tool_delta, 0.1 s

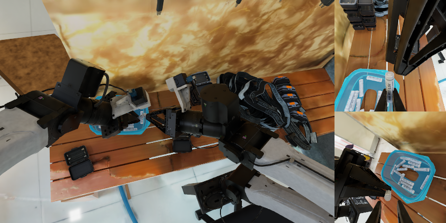R 37 469 182, -83 48 27, 55 69 48, 25. L -11 493 181, 72 67 16, 25 -3 -97, 9. Camera 615, 15 91 39, 99 -16 0

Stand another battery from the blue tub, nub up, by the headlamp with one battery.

R500499501500500500501 L498500501500499500495
